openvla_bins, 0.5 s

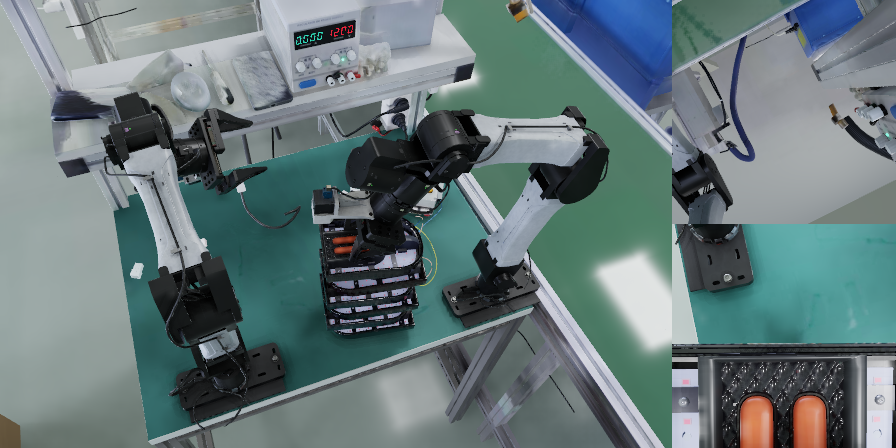R 28 28 901, -49 55 67, -12 -81 58, 60. L -140 -128 916, 82 -21 53, -30 -95 10, 79. Camera 1031, 0 -59 -81

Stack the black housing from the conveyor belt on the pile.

128 131 132 129 127 128 211 128 128 128 128 128 128 213
